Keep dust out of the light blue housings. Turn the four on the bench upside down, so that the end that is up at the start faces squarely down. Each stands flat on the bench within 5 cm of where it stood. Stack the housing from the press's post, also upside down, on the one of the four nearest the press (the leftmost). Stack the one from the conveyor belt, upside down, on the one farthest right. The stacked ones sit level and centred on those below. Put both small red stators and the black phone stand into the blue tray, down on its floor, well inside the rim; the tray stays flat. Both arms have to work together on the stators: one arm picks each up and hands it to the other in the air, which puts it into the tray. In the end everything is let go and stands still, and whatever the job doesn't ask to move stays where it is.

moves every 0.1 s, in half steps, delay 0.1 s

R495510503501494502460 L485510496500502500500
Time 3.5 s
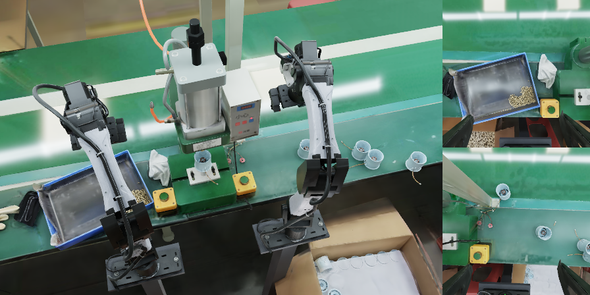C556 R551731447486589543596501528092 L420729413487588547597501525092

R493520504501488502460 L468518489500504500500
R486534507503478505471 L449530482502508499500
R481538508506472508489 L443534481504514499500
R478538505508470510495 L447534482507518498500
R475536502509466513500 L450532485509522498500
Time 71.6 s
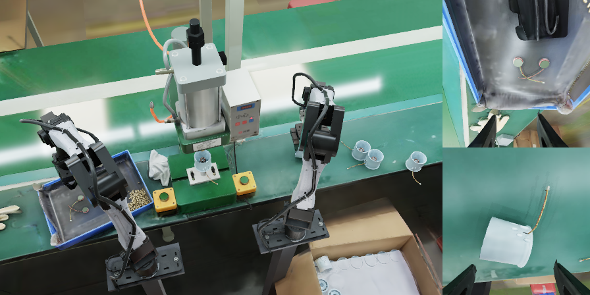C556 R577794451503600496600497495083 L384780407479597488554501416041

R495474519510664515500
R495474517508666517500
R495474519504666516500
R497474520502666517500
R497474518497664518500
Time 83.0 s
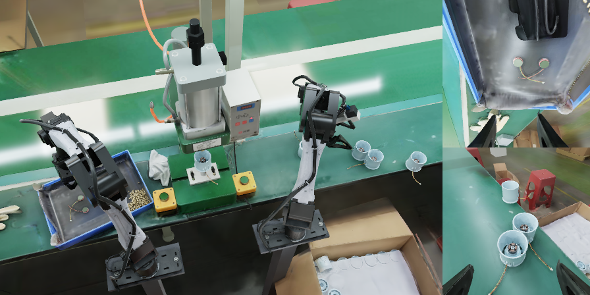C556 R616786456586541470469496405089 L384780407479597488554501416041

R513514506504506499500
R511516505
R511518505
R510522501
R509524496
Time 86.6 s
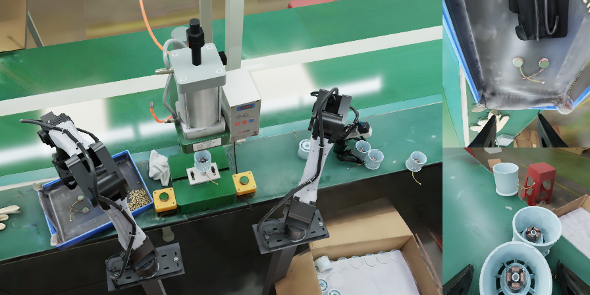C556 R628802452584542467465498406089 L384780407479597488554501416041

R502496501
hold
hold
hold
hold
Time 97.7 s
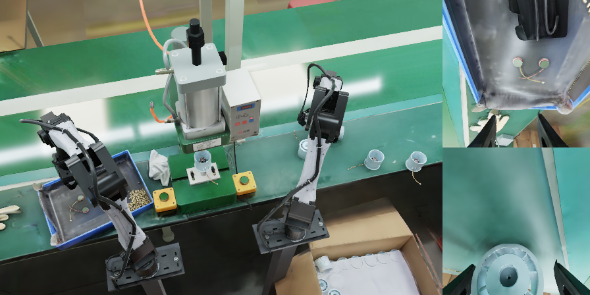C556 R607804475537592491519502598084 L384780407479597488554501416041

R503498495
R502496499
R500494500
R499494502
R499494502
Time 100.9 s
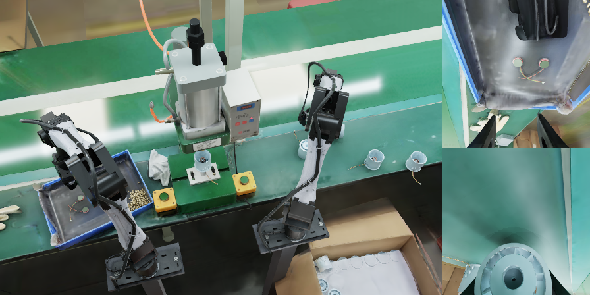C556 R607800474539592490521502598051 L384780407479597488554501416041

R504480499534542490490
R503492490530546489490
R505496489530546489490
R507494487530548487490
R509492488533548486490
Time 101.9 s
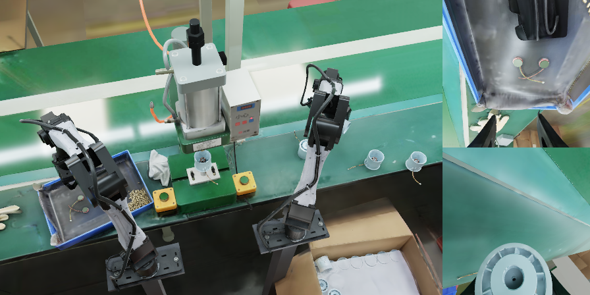C556 R611793474551586507562458566051 L384780407479597488554501416041

R504494485535546486490
R506494487535546486490
R506494485535546486490
R508494484535548484490
R508494484537548485490
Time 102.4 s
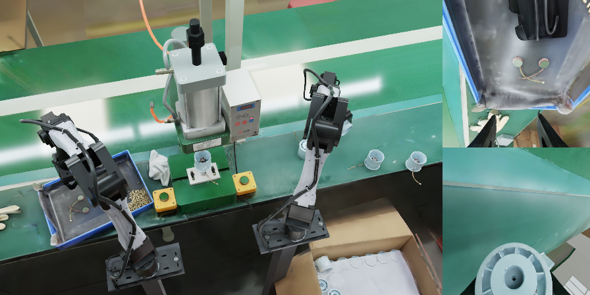C556 R612792473559580510572442538051 L384780407479597488554501416041

R508494484537546485490
R509494482537546485490
R509494482539546485490
R509494482540546484490
R509494482540546484490
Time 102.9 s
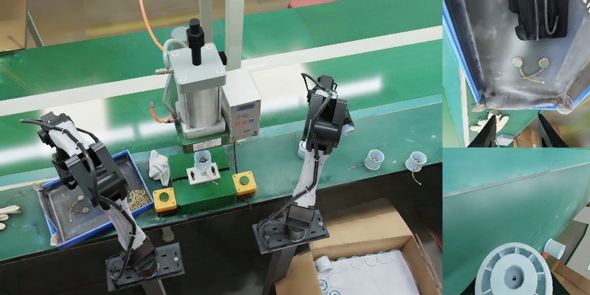C556 R614791471568573510573432504051 L384780407479597488554501416041

R509492480540546484490
R511492480540546484490
R511492480540546482490
R511492480542546482490
R510496478542546482490
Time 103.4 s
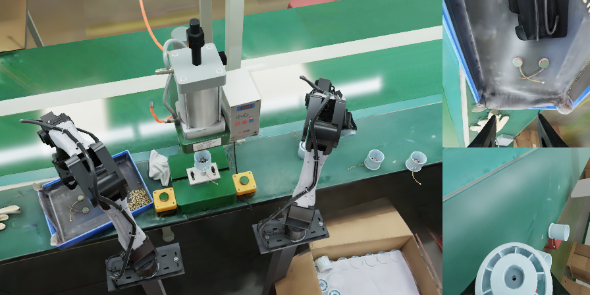C556 R616790468575565507564429470051 L384780407479597488554501416041

R512498476542546482490
R512500478542544482490
R512502478540544482490
R510506476540544482490
R511510474540544482490
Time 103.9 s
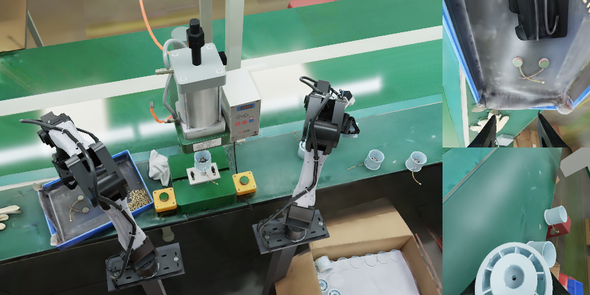C556 R618788465582558503546437438051 L384780407479597488554501416041

R512516470538544481490
R513524468536544483490
R515528467534544482490
R517532467534544482490
R518530472536544481490
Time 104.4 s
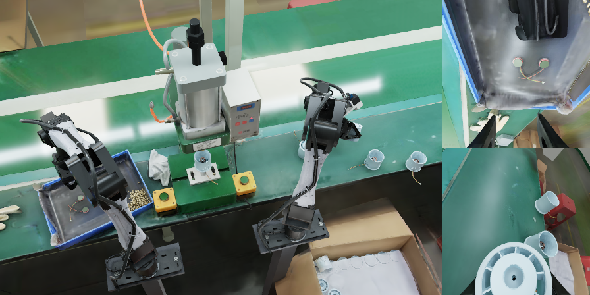C556 R619788462586551496524453415051 L384780407479597488554501416041

R519528474538542481490
R523524477539542479490
R525522478539542479490
R528524479539542479490
R527524482539540479490
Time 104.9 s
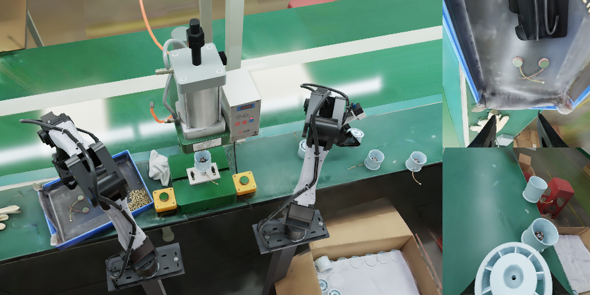C556 R621792457587547486500473404051 L384780407479597488554501416041

R527524482537538479490
R524526486532534480490
R524528486528530480490
R520532489519522484490
R515532490509516488490
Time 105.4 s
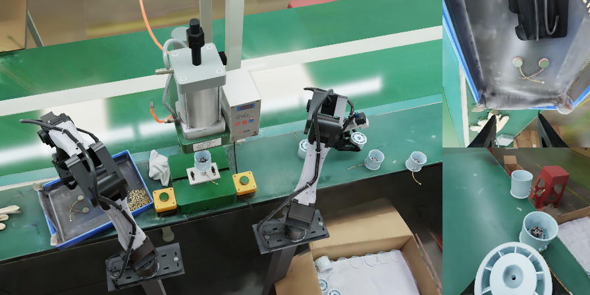C556 R624795455587545479479494402051 L384780407479597488554501416041

R512530493503510490490
R512526495501506490490
R514526495498506491490
R513530491496504493490
R511532490496504493490
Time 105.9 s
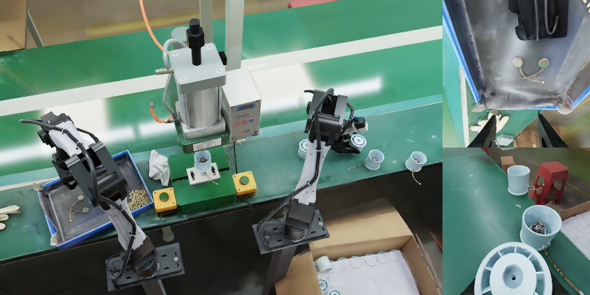C556 R624798456587545478476499403051 L384780407479597488554501416041

R509526488494504492490
R508524484491504494490
R508522484491504494490
R508520484491504494490
R508520484491504494490
R508520484491504494490
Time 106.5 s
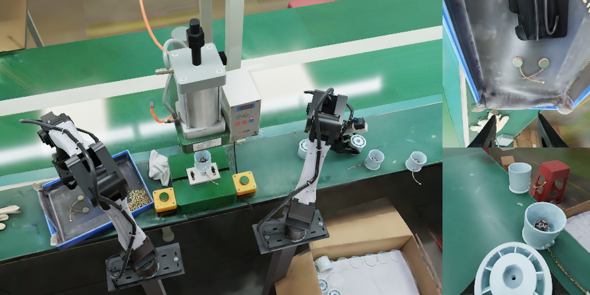C556 R624800456587544478476500403051 L384780407479597488554501416041

R507516487493504494490
R504508491497502495490
R502502494
R501500496
R499502496
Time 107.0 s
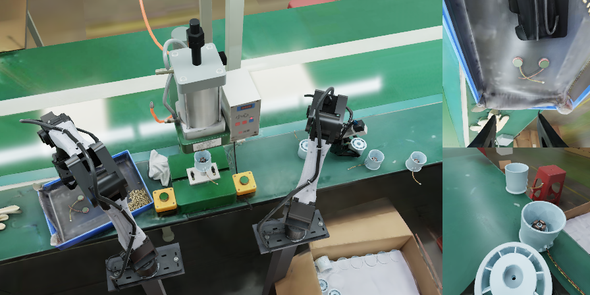C556 R625802455588541476474498403051 L384780407479597488554501416041

hold
hold
hold
hold
hold
R500500500499500502532
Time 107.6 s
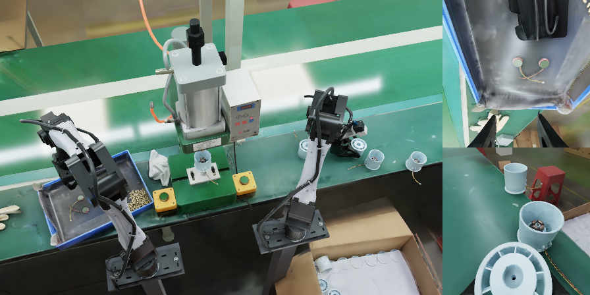C556 R625802454588541475474498403051 L384780407479597488554501416041

R500500500499500502532
R499500502499500502525
hold
hold
hold
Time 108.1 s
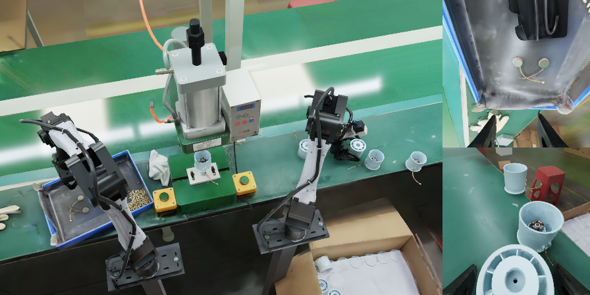C556 R625802454588541475474498403081 L384780407479597488554501416041

R484486506
R470474513
R454450525508496500508
R440430538514490502508
R460410535514476508500
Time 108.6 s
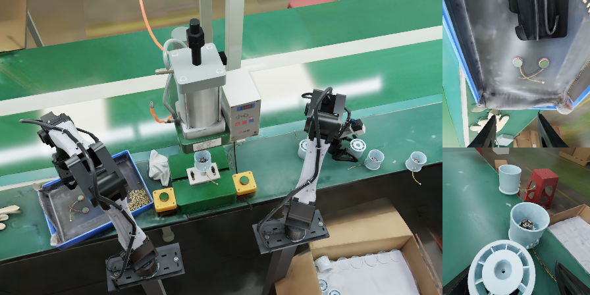C556 R620799452587541472475487404089 L384780407479597488554501416041

R487394532517468513500
R524406512504458518500
R551436495487452519500
R546474483473458518500
R544494481467454516500
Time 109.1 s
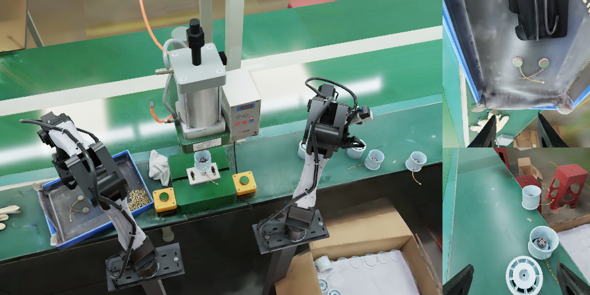C556 R625782456588546494492504400089 L384780407479597488554501416041

R550500490476450512500
R549496488480454511500
R552494485481450509500
R553496489488444507500
R546496491490448506500
